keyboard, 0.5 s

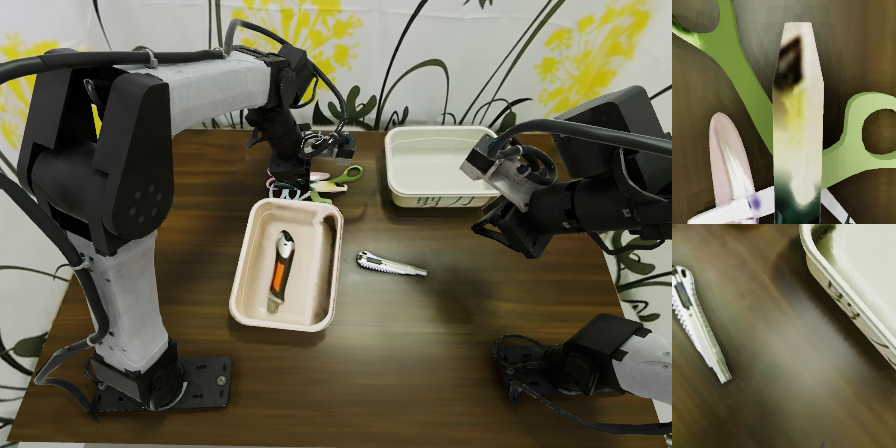R 219 429 221, -35 88 33, 64 -3 76, 29. L -54 553 380, 24 97 -1, -7 1 -100, 46. Camera 596, 1 90 44, 100 -1 0

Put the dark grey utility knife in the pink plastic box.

L> d1 f5 w3 x1
